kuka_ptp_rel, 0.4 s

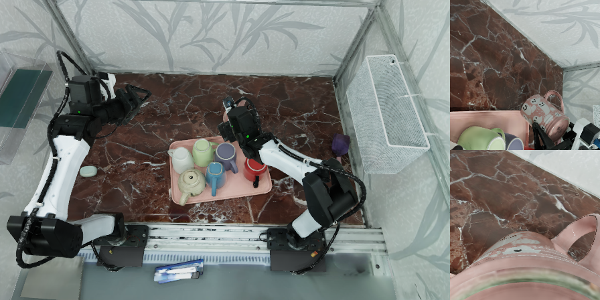R joints 37 90 56 -3 21 -4, 388 -88 169, 80 17 -57, 37 -89 26, 86. L joints -2 69 70 -36 27 -48, 346 207 317, 70 -50 -51, 13 -61 78, 77. Camera -163 -46 989, 46 -1 -89, 2 -100 2

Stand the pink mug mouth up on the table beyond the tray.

R: PTP_REL {A1 -0.67, A2 -0.21, A3 -2.27, A4 4.78, A5 -2.27, A6 -5.74}
R: GRIP(44.6)
L: PTP_REL {A1 0.00, A2 0.78, A3 1.40, A4 -1.53, A5 1.50, A6 0.00}
L: GRIP(75.6)
